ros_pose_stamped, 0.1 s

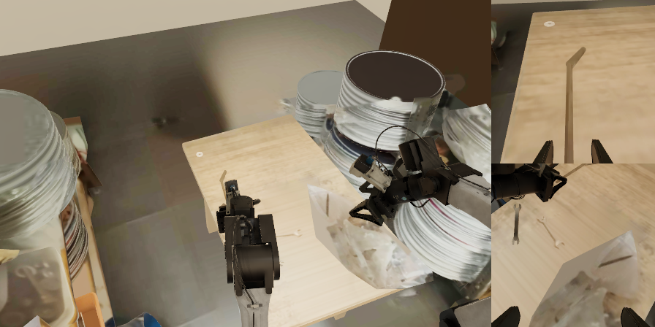R 335 -161 179, 52 47 -71, 67 -74 1, 84. L 556 100 12, 91 -10 -40, -11 -99 0, 33. Camera -154 320 933, 66 -25 -71, -35 -94 1
right_pose: {position: {x: 0.3349, y: -0.1610, z: 0.1792}, orientation: {x: -0.861, y: -0.336, z: -0.357, w: 0.134}}
right_gripper: {position: 0.0842}
left_pose: {position: {x: 0.5559, y: 0.0999, z: 0.0120}, orientation: {x: 0.837, y: -0.046, z: 0.545, w: 0.032}}
left_gripper: {position: 0.0334}

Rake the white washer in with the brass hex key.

right_pose: {position: {x: 0.3350, y: -0.1610, z: 0.1792}, orientation: {x: -0.861, y: -0.336, z: -0.357, w: 0.134}}
right_gripper: {position: 0.0844}
left_pose: {position: {x: 0.5547, y: 0.1077, z: -0.0038}, orientation: {x: 0.843, y: -0.042, z: 0.536, w: 0.028}}
left_gripper: {position: 0.0333}
